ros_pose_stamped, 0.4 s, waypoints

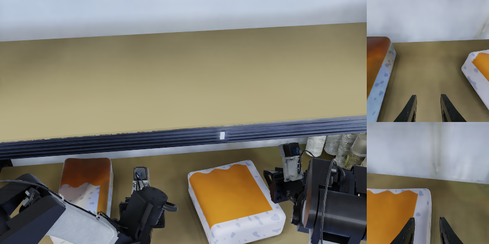R 371 -318 123, 93 25 -28, 24 -97 -8, 34. L 332 17 109, 91 -11 -40, -11 -99 3, 33. Camera -351 -3 868, 79 -9 -61, -12 -99 -1
right_pose: {position: {x: 0.3715, y: -0.3179, z: 0.1234}, orientation: {x: -0.797, y: -0.075, z: -0.591, w: 0.103}}
right_gripper: {position: 0.0338}
left_pose: {position: {x: 0.3320, y: 0.0166, z: 0.1091}, orientation: {x: 0.835, y: -0.036, z: 0.547, w: 0.042}}
left_gripper: {position: 0.0326}

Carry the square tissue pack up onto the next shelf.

right_pose: {position: {x: 0.3877, y: -0.3366, z: 0.1200}, orientation: {x: -0.770, y: -0.114, z: -0.613, w: 0.131}}
right_gripper: {position: 0.0332}
left_pose: {position: {x: 0.3389, y: -0.0267, z: 0.1090}, orientation: {x: 0.816, y: -0.008, z: 0.578, w: 0.033}}
left_gripper: {position: 0.0323}
